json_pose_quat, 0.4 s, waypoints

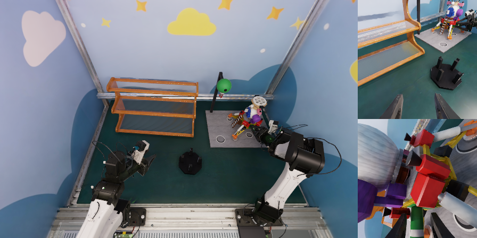R 448 -387 91, 86 43 -27, -1 -51 -86, 31. L 222 187 199, 73 -59 -34, -63 -78 0, 44. Camera -138 74 882, 64 -2 -77, 0 -100 2
{"right": {"position": [0.448, -0.387, 0.091], "rotation": [0.429, -0.755, 0.250, -0.427], "gripper": 0.031}, "left": {"position": [0.222, 0.187, 0.199], "rotation": [0.190, 0.771, -0.273, 0.543], "gripper": 0.044}}

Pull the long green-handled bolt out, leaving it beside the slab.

{"right": {"position": [0.450, -0.389, 0.096], "rotation": [0.428, -0.749, 0.254, -0.436]}, "left": {"position": [0.221, 0.187, 0.199]}}
